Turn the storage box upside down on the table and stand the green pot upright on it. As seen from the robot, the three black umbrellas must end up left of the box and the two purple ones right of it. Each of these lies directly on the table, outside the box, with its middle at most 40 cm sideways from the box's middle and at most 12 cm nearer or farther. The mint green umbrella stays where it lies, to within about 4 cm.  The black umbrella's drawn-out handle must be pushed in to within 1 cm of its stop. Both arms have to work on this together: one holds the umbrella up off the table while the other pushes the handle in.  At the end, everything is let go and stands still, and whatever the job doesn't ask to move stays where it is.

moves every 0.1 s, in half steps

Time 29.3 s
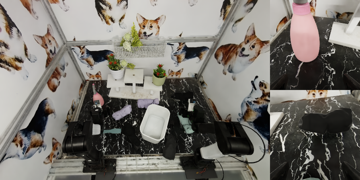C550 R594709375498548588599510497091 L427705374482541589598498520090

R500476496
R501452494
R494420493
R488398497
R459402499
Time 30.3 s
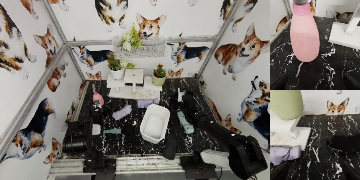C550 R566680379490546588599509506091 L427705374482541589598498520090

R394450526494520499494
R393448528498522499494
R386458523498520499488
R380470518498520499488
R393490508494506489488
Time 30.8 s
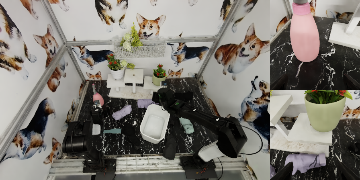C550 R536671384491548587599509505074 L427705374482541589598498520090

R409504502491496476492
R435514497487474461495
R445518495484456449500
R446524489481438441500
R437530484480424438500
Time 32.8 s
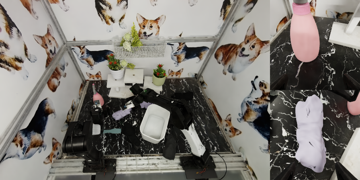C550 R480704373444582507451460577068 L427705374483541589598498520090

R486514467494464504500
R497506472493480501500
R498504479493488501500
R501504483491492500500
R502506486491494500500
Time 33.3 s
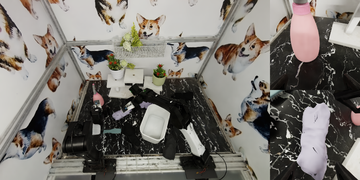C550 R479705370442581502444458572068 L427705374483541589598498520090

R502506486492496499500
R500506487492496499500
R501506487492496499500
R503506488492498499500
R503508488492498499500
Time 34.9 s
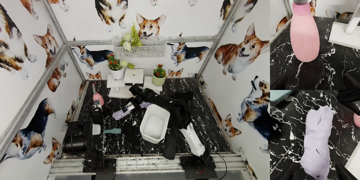C550 R479706369442582498443461572068 L427705374483541589598498520090

hold
hold
hold
hold
hold
hold
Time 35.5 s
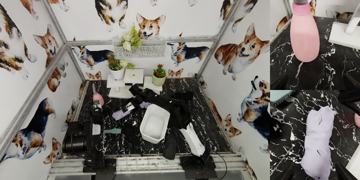C550 R479706368442582498443461572068 L427705374483541589598498520090

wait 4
R487514499500502500500
R474528495
R460544495500506500500
R449554497500508500500
R448548498502506501500
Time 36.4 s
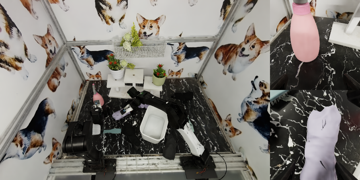C550 R475713367443582496442464573068 L427705374483541589598498520090

R454538505506506501500
R468524512506508501500
R478526510505508498500
R481528507503506497500
R481532502503506497500
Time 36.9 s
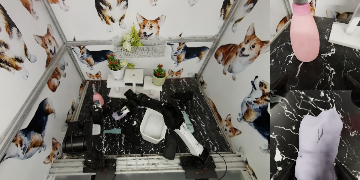C550 R469718368441581498444461573068 L427705374483541589598498520090

R482532501502506496500
R483532499502506496500
R487526499502506496494
R494518499502504496494
R496518498500504496488
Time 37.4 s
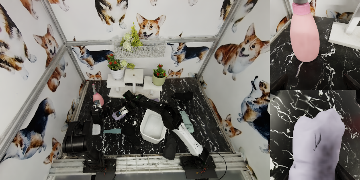C550 R466720369440580499444460573061 L427705374483541589598498520090

R499518497501504494488
R500518496499504493488
R502520495499504493488
R502520495499504493488
R502520495499504493488
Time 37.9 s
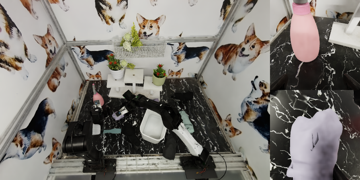C550 R466720369440580499445460573049 L427705374483541589598498520090

R502520495499504493488
R502520495499504493494
R502520495501504494494
R505494494501504494494
R510470493499504493504
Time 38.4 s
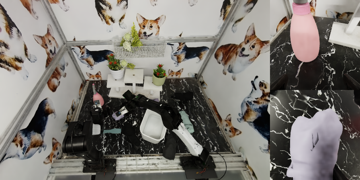C550 R466720369441580499444460573049 L427705374483541589598498520090

R519438491500504496500
R529410489
R548376482
R568342476505502502500
R586312471508502506500
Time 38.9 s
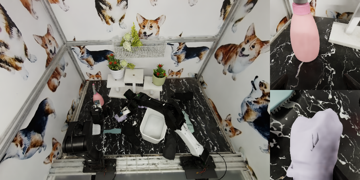C550 R474712363447585494442469575049 L427705374483541589598498520090

R596298471512502512500
R610302484514508513500
R617318489510512511500
R623352505509532509500
R631382516506550507500
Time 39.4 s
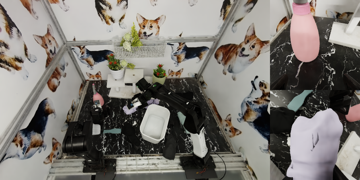C550 R494683361444583503450464579049 L427705374483541589598498520090

R651422511505556504500
R662440516506558505500
R667454514510552507500
R665456518514546508500
R659458517518544508500
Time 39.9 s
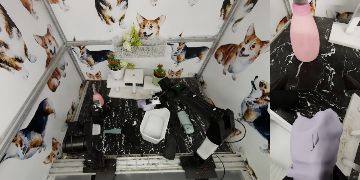C550 R528679362451586517479469593049 L427705374483541589598498520090

R656462514518544508500
R657470508519546506500
R656478505519546506500
R656490500520548505500
R653498497518546504500
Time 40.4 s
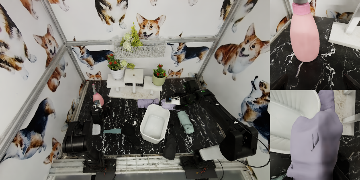C550 R563681361460585533511468594049 L427705374483541589598498520090

R647510490519544502500
R642518488519544502500
R635530482519542502500
R632538481522540501500
R626546478522540499500
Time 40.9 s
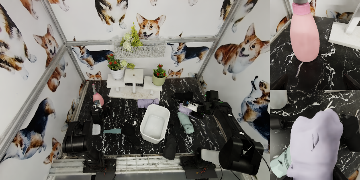C550 R594692355475586544544470584049 L427705374483541589598498520090

R623554477523538497500
R619556479522538495500
R620556482524536491500
R600542493525528489500
R583532500522522490500
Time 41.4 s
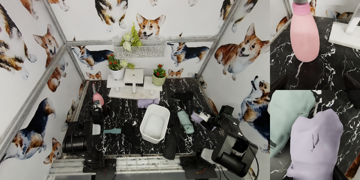C550 R617708345489586550567470567049 L427705374483541589598498520090

R549508513522508490500
R528490520520502489500
R512480521519496491500
R506480516516496494500
R503482512515496496500
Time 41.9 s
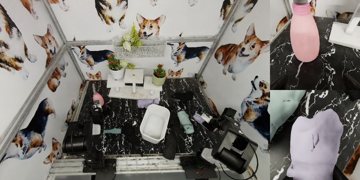C550 R621710346492585553569466564049 L427705374483541589598498520090

R504484511513498495500
R504484511513498495500
R504484511513498495500
R504484511513498495500
R504484511513498495500
R505486509513498495500
R505486509513498495500
R505486509511498496500
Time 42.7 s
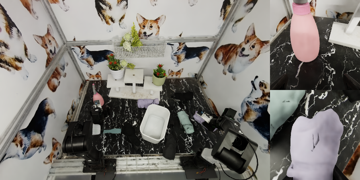C550 R621710346492584554568465564049 L427705374483541589598498520090

R503484508509500495500
R503484508509500495500
R503484508509500495500
R503484508509500495500
R503484508509500495500
R503484508509500495500
R504486506508500497500
R502492505505500498500
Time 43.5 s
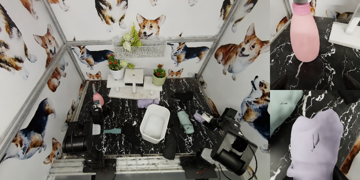C550 R622709347494582557567462563049 L427705374483541589598498520090

hold
hold
hold
R501518503
R501536507
R502552510
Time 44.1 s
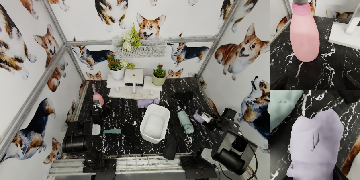C550 R622711348494582557567461563049 L427705374483541589598498520090

R503562512
R508558517
R508552521
R509532519504500495500
R506522511
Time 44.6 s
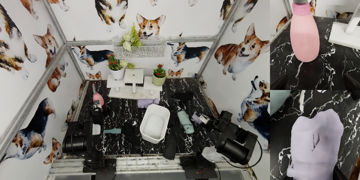C550 R623719351494580560567459562049 L427705374483541589598498520090

R499522497496502500531
R495522491494502504531
R494522489492502503520
R489528482489502506500
R489528482488502508500
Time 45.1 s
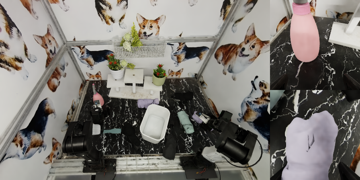C550 R624718352496578562566455560079 L427705374483541589598498520090

R489528482488502508500
R489506475486502507500
R491482467486502507500
R487452457486502507500
R486426454489500504500
R468428444480506520500
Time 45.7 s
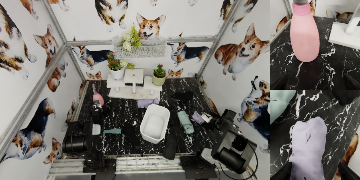C550 R624708349497578563566454560079 L427705374483541589598498520090

R446444429466512537500
R409472410444524556500
R384486392429536564500
R364496379416548559500
R362498369409558546500
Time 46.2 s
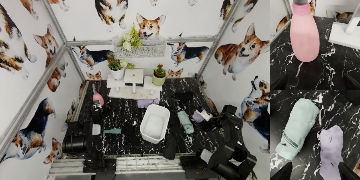C550 R606698339481588544581488558079 L427705374483541589598498520090

R373500368411566526511
R393502368418572507511
R413504377432574491506
R434506389446574480500
R449506404461574474500
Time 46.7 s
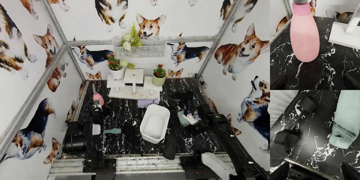C550 R580697320482597516592511537089 L427705374483541589598498520090

R459508416473574468500
R466512425484572467500
R470512436493572466500
R468514444506572468500
R465512451517570468500
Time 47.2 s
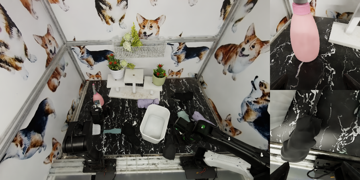C550 R564699303495600508599504515089 L427705374483541589598498520090

R453512454531570475500
R439508459544572485500
R437502474550568496500
R441498489551562508500
R466492511542548508500
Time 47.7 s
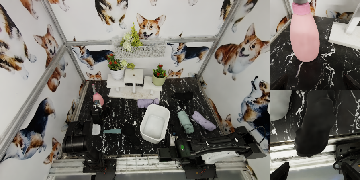C550 R550704289507598520599495487089 L427705374483541589598498520090

R489490524533532504500
R506488531527520499500
R510488531524510496500
R511488529521504492500
R512488527519500491500
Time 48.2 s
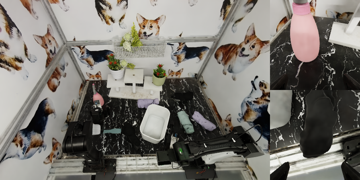C550 R548704290506597525597501475089 L427705374483541589598498520090

R513488525519498491500
R513488525519498491500
R513488525518498490500
R513488525518498490500
R513488525518498490500
R513488525518498490500
R513488525518498490500
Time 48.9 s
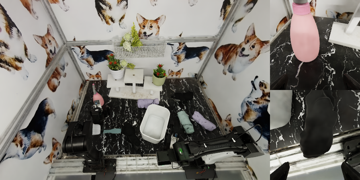C550 R548703290505597525597501475089 L427705374483541589598498520090

R513488525518498490500
R513490524518498490500
R516494518513498491500
R514496513510498492500
R511496509507498494500
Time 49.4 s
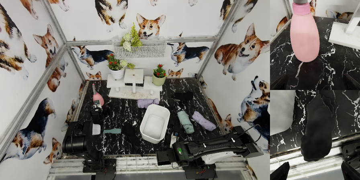C550 R549702292507595530597500475089 L427705374483541589598498520090

R507498508507498494500
R508498506504498495500
R508498506504498495500
R506498505504498495500
R506498505504498495500
R506498505504498495500
R506498505504498495500
R508516510504500495500 L500476496
R509532515 L501454494
R511556520 L508422493
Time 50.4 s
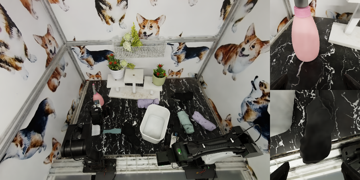C550 R550704293509594532597499475089 L427701373482541589598498520090

R511574525 L514404493
R505578527 L547416497496522500500
R498576528 L575440495487542499500
R492564523501498507500 L616474500483566499500
R490556522501498507500 L651490505484584501500
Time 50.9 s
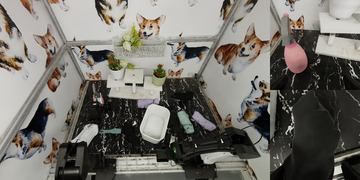C550 R553717297512594531596496474089 L438683375500538592600498501090

R490544517501498507500 L676490510488594501500
R493536516 L681484512496598500500
R497526512 L680476514501598498460
R500516509 L679472511506600496460
R501512507502498501494 L681468508510600493460
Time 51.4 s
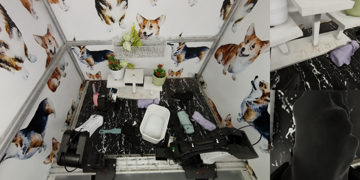C550 R551722298509594531597499474088 L470681381551540576584496446047

R506510507503498499494 L681464503510600492460
R506510505501498498488 L678462500514600489460
R508510506501500498488 L673462497515598487476
R508510506501500498488 L642468492513584486495
R508510506501500498488 L612476485510570487500
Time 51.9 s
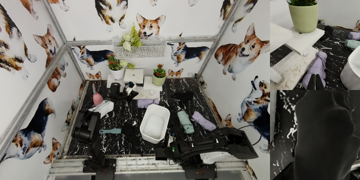C550 R551722299509594532597500475069 L502675386586531540543498410000

R509510504501500498488 L565484479504546491500
R509510504501500498488 L534492478501528494500
R508488506501500498488 L515496481499516497500
R508466506501500498488 L508498486499510497500
R513436510501500498488 L508500488498508499500
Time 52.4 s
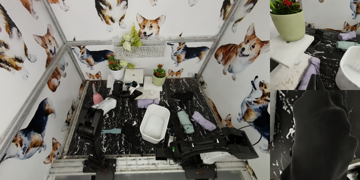C550 R551720299509594532597499475051 L507673385592527529531499405000

R514410513500500500488 L507500490498508499500
R530390525501500498488 L507500490498508499500
R550382534501498494488 L509498491498508499500
R573378547500496489494 L508498493498506499500
R583374553500494487494 L508498493498506499500
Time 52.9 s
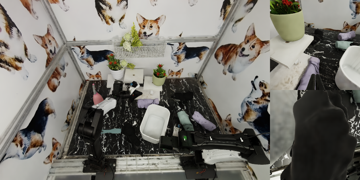C550 R554698305505595532596504471049 L507674384592528529530499405000

R588378562500492487494 L508498493498506499500
R584382567500488487504 L508498493498506499500
R572406574493476486500 L508498493498506499500
R557426578489464486500 L508498493498506499500
R536454571480438486500 L508498493498506499500
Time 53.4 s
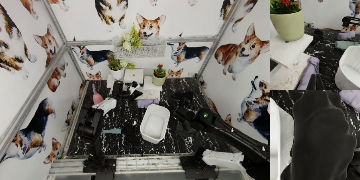C550 R570677322511595530595498470049 L508674384592528528530498405000

R515472564473416488500 L505498494498506499500
R499484565471398496500 L503498497
R492486571472390503500
R490490579479388512500
R487492586484386517500 L500504500
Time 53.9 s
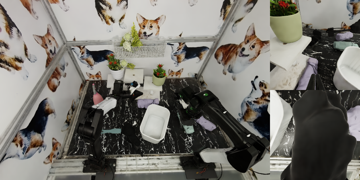C550 R575675335506599511598492519049 L508673384593527526528498404000

R484496594492386523500 L500504500
R479500598498386528500
R479504600507386534500
R475504603514388537500
R474502605524392539500
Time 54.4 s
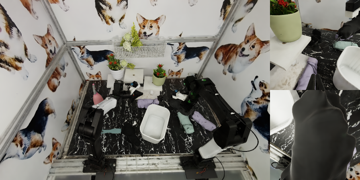C550 R576678352491600501569506572049 L508673383593527526528497404000

R472500606531394543500
R473498593535408540500
R473494578534422537500
R472488553528446530500
R471484535522466525500
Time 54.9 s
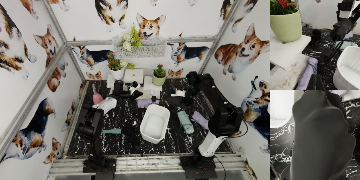C550 R576681365477597503530505595049 L508673383593527526528497404000

R472482523516480523500
R476482520512488521500
R476482518511492520500
R478482519511496518500
R479484517510496518500
